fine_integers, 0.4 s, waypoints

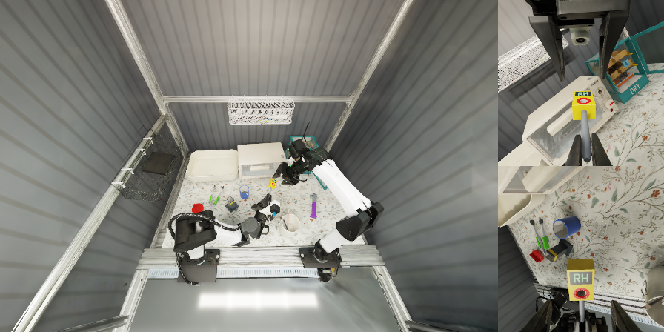R 294 -100 275, 16 46 -87, -31 -81 -49, 54. L 221 -46 233, 90 -42 13, -30 -81 -51, 7. Camera -115 49 882, 63 0 -77, -1 -100 -1
29370,-10007,27530,-25875,4749,-1087,5437,22094,-4648,23271,-17935,9452,-23006,743

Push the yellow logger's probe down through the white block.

30236,-7763,23365,-25674,4618,-1040,5464,22090,-4625,23318,-17948,9457,-22999,0
